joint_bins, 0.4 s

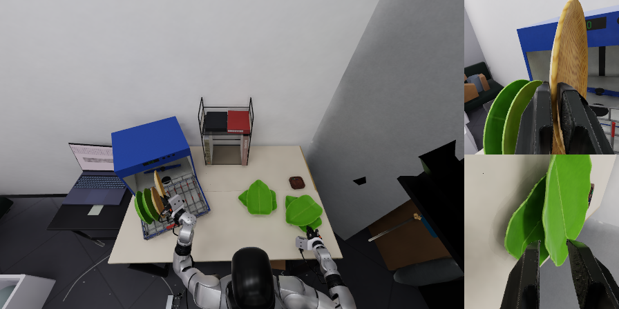R joints 31 -69 -16 -13 -24 -2 15, 258 -347 83, 82 -4 -58, 58 9 81, 22. L joints -41 45 8 -17 -41 56 60, 361 364 289, 67 74 8, 74 -65 -18, 6. Camera -46 71 1051, 65 -3 -76, -4 -100 1

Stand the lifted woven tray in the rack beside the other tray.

79 128 169 166 119 117 122 74 154 130 123 135 137 106 112 0
